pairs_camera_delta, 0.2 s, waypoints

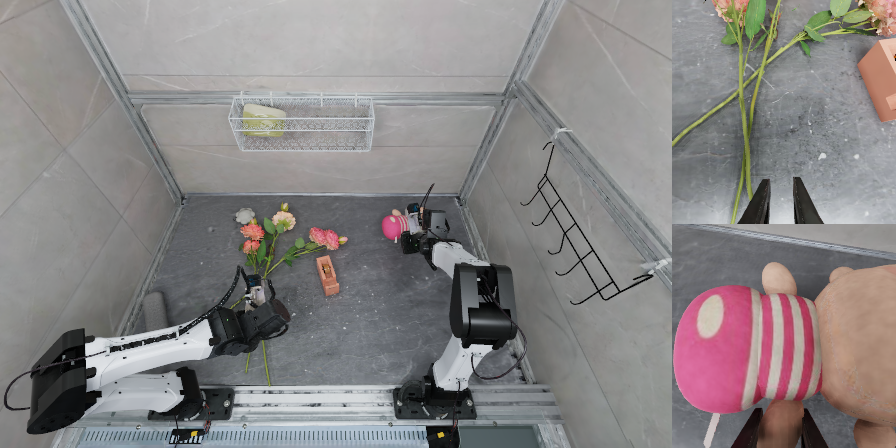R 239 47 996, -15 -7 99, 98 -16 13, 27. L -193 236 829, -1 -5 100, 99 -12 0, 19. Camera 895, 1 -64 -77

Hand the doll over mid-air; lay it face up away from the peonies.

R: position x=+22 y=+11 z=+32 rotation rx=-0.9 ry=+0.8 rz=+1.6 grip=-27 | L: position x=-19 y=+27 z=+3 rotation rx=-1.5 ry=-8.0 rz=-3.3 grip=-1
